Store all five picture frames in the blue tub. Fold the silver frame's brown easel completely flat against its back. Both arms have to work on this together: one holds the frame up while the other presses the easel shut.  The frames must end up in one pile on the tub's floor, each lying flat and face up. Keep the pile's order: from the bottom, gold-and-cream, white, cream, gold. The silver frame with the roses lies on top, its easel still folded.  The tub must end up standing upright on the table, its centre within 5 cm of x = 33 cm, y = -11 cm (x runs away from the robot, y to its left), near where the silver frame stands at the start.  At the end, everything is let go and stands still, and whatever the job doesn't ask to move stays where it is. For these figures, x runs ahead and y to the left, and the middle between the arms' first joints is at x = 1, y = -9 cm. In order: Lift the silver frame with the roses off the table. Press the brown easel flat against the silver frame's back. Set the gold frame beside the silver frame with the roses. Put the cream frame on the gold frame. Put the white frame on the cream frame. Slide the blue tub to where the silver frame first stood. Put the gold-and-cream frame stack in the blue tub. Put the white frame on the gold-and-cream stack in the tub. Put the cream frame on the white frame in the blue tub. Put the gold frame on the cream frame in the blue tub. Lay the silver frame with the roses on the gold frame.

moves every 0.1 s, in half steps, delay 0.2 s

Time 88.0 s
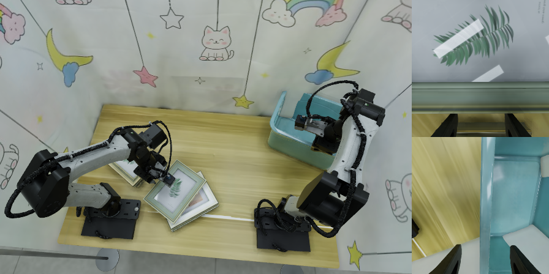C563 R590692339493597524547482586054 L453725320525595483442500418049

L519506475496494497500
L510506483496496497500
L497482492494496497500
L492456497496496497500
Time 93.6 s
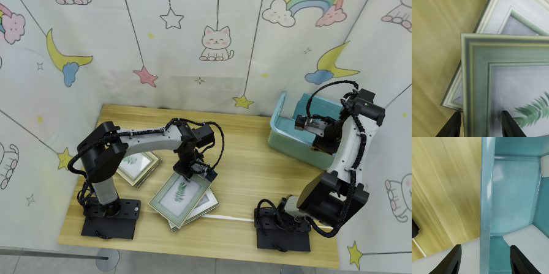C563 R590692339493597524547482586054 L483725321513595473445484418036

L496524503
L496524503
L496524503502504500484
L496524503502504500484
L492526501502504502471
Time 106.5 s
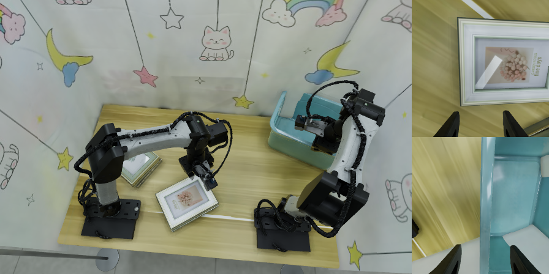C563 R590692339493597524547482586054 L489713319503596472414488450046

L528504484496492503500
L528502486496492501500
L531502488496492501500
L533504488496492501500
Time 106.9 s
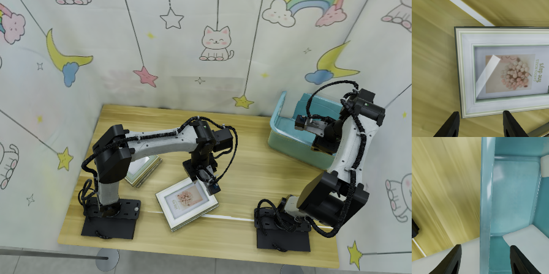C563 R590692339493597524547482586054 L491715317501596472413487452046

L532504486496492501500
L526500486496492501500
L522496487496492501500
L519494489496492501500
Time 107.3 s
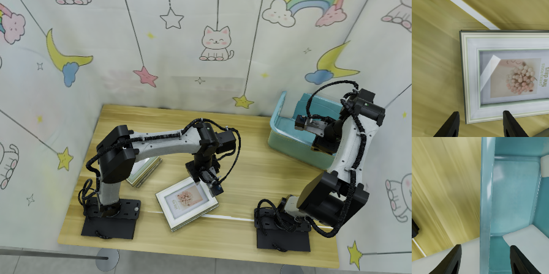C563 R590692339493597524547482586054 L493717316501596472413486452046

L517494492496492501500
L517496490496492501500
L517496490496492501500
L515496490496492501500
L515496490496492501500
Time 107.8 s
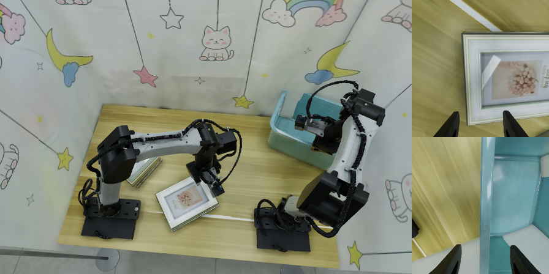C563 R590692339493597524547482586054 L494717316501596472413487452046

L513496490496494503500
L513496490494494503500
L513496490494494503500
L513494490494494503500
L513494490496494503500
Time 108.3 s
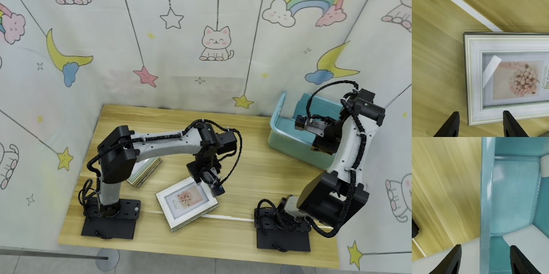C563 R590692339493597524547482586054 L494717316501596472414487451046

L511494490496494503500
L511494488494494503500
L511494488494494503500
L511494488494494503500
L518514483494496503500
L525536478494500503500
L523558479
L518566483
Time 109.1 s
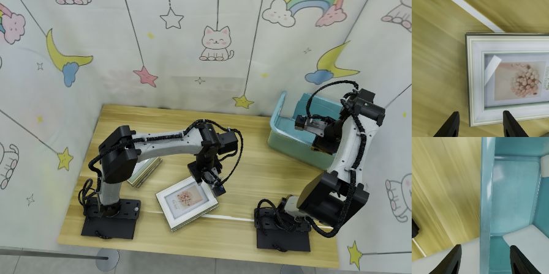C563 R590692339493597524547482586054 L495718316501596472413487452046

L511552488
L507546489496494501500
L509542491496494499500
L505544489496494501500
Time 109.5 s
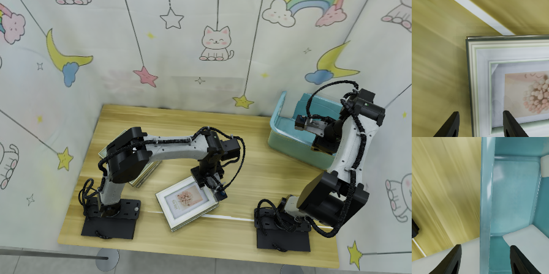C563 R590692339493597524547482586054 L497726315500596472413487453046

L502544488494496503500
L502540488494496503500
L502528488496496503500
L502528488494496503500
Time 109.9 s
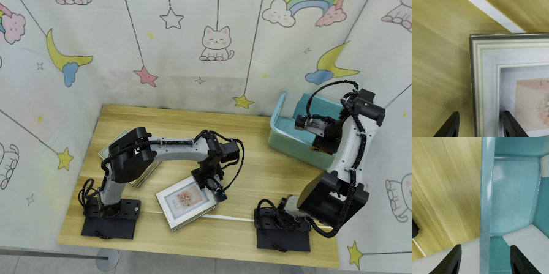C563 R590692339493597524547482586054 L497730315501596472413487453046

L500526488494496503500
L500526488494496503500
L500526486494496503500
L500528486494496503500
L500528488494496503487
L500528488494496503487
L503528490496496503478
L509528493498496500485
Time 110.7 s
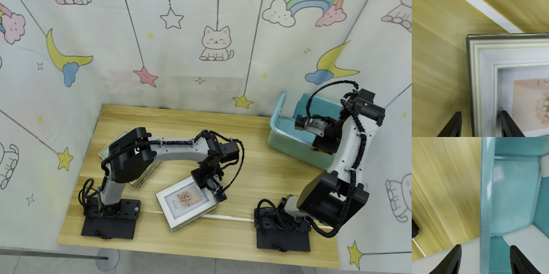C563 R590692339493597524547482586054 L496730314499596471413485453034

L509530493498496500491
L507528493498496500492
L507528493498496500492
L507528493
L507528493498496500473
L507530493
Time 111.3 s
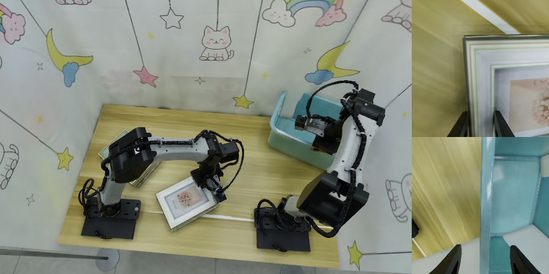C563 R590692339493597524547482586054 L496730314499596471413485453027

L507530493
L507530493
L507530493
L505516493
L503500494
L503500494
L505502495
L505502495
L505502495
L505502495
L505502495
L505502495
L505502495
L505502495
L505502495
L505502495
L505502495
L505502495
L505492495
L505484495
L505464495
L505444495
L503416496
L495396493496494501490
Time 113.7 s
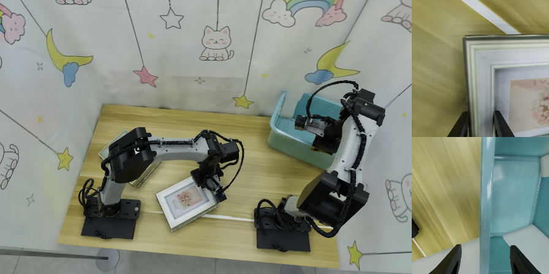C563 R590692339493597524547482586054 L497730314500596471413486453027

L483388492496492503490
L471384494495488505490
L462398499495482507490
L454412506495476507490
